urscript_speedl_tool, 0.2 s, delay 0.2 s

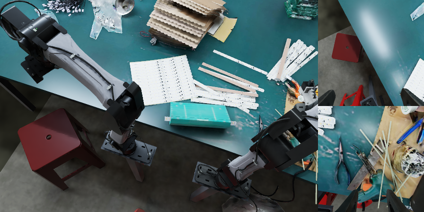R 519 739 324, 12 98 15, 99 -11 -6, 44. L -329 582 439, -30 88 36, 74 -2 67, 92. Camera 885, 1 89 45, 100 -1 0

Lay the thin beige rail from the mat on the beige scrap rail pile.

speedl(in_tool([-0.002, -0.001, 0.000, -0.01, -0.01, 0.02]), a=5) # right
rq_move(129) # right
speedl(in_tool([0.000, 0.000, 0.000, 0.00, 0.00, 0.00]), a=5) # left
rq_move(0) # left
